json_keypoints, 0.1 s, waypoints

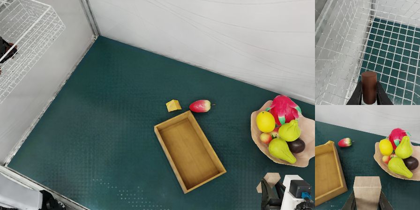R 325 -269 180, 83 34 -44, 38 -93 -1, 30. L 353 528 342, 60 16 -78, 26 -97 0, 21. Camera 158 -15 774, 41 19 -89, 39 -92 -2
{"right": {"points": [225.5, -309.7, 232.7, 316.1, -245.7, 180.5, 334.8, -291.8, 180.1]}, "left": {"points": [280.3, 508.6, 435.9, 358.1, 508.0, 342.2, 347.4, 547.6, 342.1]}}

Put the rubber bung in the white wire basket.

{"right": {"points": [225.3, -308.9, 233.5, 316.9, -247.7, 180.8, 333.5, -289.3, 180.6]}, "left": {"points": [277.9, 506.1, 439.0, 354.7, 507.5, 345.1, 345.1, 542.9, 344.9]}}
